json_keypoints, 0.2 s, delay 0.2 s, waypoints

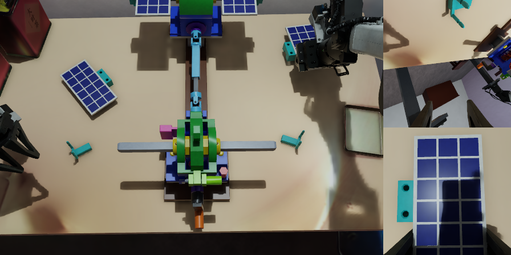R 571 -317 41, 41 9 -91, 15 -99 -3, 78. L 265 326 149, -30 -61 -73, 47 -76 45, 44. Camera 12 -7 856, 41 0 -91, -1 -100 -1
{"right": {"points": [521.3, -327.1, 149.7, 563.6, -268.3, 42.2, 577.9, -364.8, 39.4]}, "left": {"points": [300.5, 399.8, 236.6, 279.6, 302.0, 162.9, 249.7, 350.5, 134.6]}}

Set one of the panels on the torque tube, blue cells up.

{"right": {"points": [452.8, -312.2, 185.7, 508.8, -277.9, 81.4, 512.8, -334.2, 80.3]}, "left": {"points": [301.3, 400.4, 236.3, 280.1, 302.1, 163.5, 250.0, 350.6, 134.8]}}
